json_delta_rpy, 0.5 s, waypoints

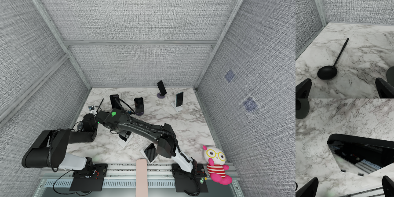R 208 110 151, 24 4 -97, -45 -88 -15, 94. L 372 350 90, 90 24 -35, 24 -97 -6, 98. Camera -54 -54 791, 63 0 -77, 0 -100 0

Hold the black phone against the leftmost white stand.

{"right": {"position": {"x": 14.4, "y": -16.1, "z": -33.4}, "rotation": {"roll": -5.0, "pitch": 1.8, "yaw": -2.5}, "grip": 0.95}, "left": {"position": {"x": 0.0, "y": 0.0, "z": 0.1}}}
